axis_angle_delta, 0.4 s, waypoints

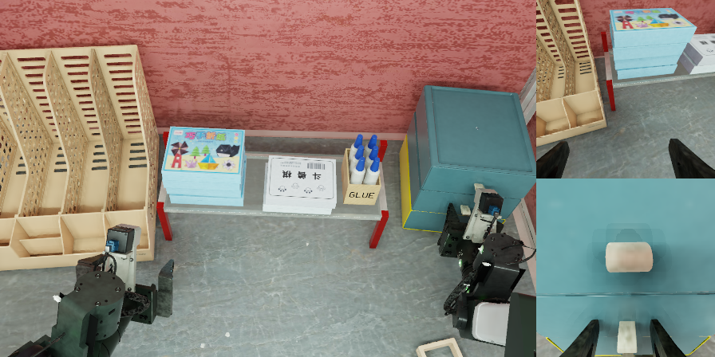R 491 -393 110, 97 -8 -21, -9 -100 0, 46. L 326 173 200, 89 -15 -44, -17 -99 -1, 93. Camera -22 -14 925, 58 -1 -82, 2 -100 2

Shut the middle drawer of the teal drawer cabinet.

right position: -4.7 0.3 0.5; rotation: -0.11 0.99 -0.06 2.9; gripper: 4.5
left gripper: 9.4
